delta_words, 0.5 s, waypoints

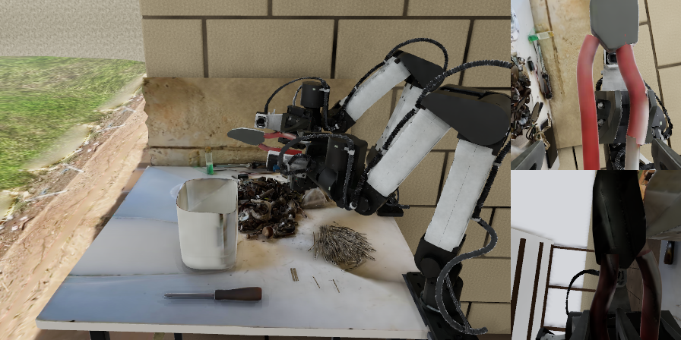R 66 301 942, -47 -3 -88, -13 99 4, 21. L 100 336 929, -38 -7 92, 16 -99 -1, 91. Camera 546, 0 38 92, 100 0 0

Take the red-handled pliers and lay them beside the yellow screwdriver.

R right 0 close 21 L left 5 up 9 away 4 tipleft 2 open 1
